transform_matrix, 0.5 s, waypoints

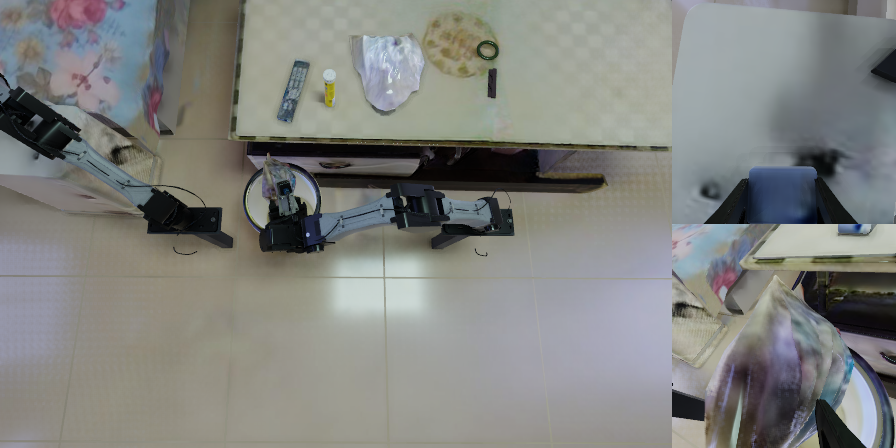R 54 147 469, 77 42 -47, 36 -91 -22, 42. L 264 916 488, -12 47 -88, 99 11 -8, 43. Camera -222 -12 1409, 21 0 -98, 1 -100 0
right matrix: 0.521 0.364 0.772 0.054 0.003 -0.905 0.424 0.147 0.854 -0.218 -0.473 0.469; gripper: 0.042
left matrix: -0.061 0.990 -0.124 0.264 0.877 0.112 0.467 0.916 0.477 -0.080 -0.875 0.488; gripper: 0.043

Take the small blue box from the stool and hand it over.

right matrix: 0.526 0.373 0.764 0.044 -0.005 -0.898 0.441 0.150 0.850 -0.235 -0.470 0.403; gripper: 0.005
left matrix: -0.049 0.999 -0.015 0.279 0.938 0.051 0.342 0.852 0.342 0.003 -0.940 0.523; gripper: 0.000
